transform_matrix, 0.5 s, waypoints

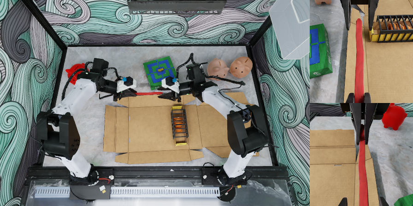R 371 -14 140, -3 94 -34, 100 3 -1, 33. L 367 111 141, 2 -82 -57, -100 -4 2, 9. Camera 39 10 893, 35 0 -94, 0 -100 0
right matrix: 0.000 1.000 -0.028 0.371 0.343 0.026 0.939 -0.014 0.940 -0.009 -0.342 0.140; gripper: 0.033
left matrix: 0.034 -0.999 0.019 0.367 -0.571 -0.035 -0.820 0.111 0.820 0.017 -0.572 0.141; gripper: 0.009

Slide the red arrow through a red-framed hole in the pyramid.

right matrix: 0.109 0.942 0.317 0.383 0.309 -0.335 0.890 -0.012 0.945 0.001 -0.327 0.135; gripper: 0.034
left matrix: 0.060 -0.994 0.086 0.392 -0.569 -0.105 -0.815 0.201 0.820 0.000 -0.572 0.131; gripper: 0.000
